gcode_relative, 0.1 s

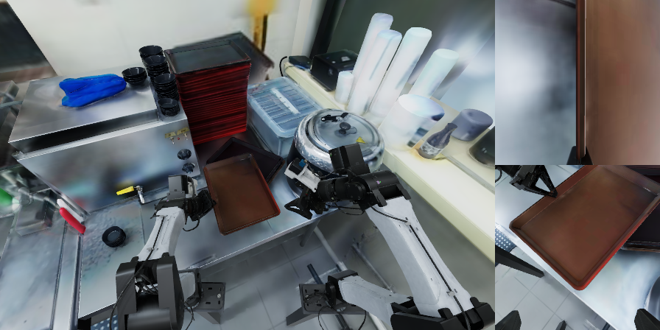R 219 -80 293, 32 62 -72, 89 -46 -1, 86. L 286 185 121, 52 -46 -72, 28 -70 66, 2. Camera -122 64 829, 65 -1 -76, 1 -100 2

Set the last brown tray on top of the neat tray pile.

T1 G91 G1 X0.0 Y0.0 Z0.0 A0.0 B0.0 C0.0 S87.0
T2 G91 G1 X10.5 Y-7.3 Z-0.9 A-0.1 B0.3 C1.2 S0.0
